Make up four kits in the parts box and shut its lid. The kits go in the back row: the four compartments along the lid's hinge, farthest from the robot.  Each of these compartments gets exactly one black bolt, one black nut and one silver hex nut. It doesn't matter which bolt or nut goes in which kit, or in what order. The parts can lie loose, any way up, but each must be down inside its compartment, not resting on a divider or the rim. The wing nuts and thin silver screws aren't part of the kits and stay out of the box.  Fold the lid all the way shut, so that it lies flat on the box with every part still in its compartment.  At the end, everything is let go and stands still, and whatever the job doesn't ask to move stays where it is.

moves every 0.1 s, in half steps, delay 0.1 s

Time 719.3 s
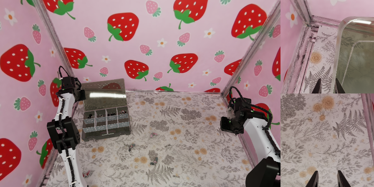C548 R612685348509595531596500472031 L396695415492580559598497517022

L508496496496504504500
L506496498
L506496498
L504496498
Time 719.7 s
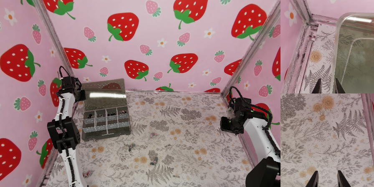C548 R612685348509595531596500472031 L397695415492581558599498516022

L502496500
hold
hold
hold
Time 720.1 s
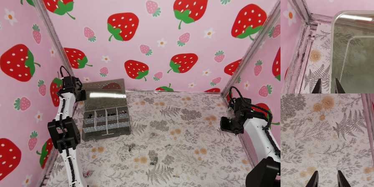C548 R612685348509595531596500472031 L397695415492581557599499516022

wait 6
L500496500500498498494
L500496500500498500494
L500498500500498500489
L500506498498500498491
L500506498498500498493
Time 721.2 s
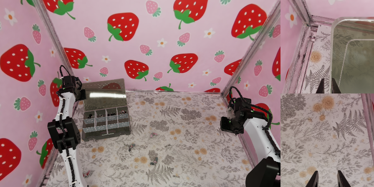C548 R612685348509595531596500472031 L397694415491581558599499516010

L500506498498500498495
L496506498
L494506496
L496506496
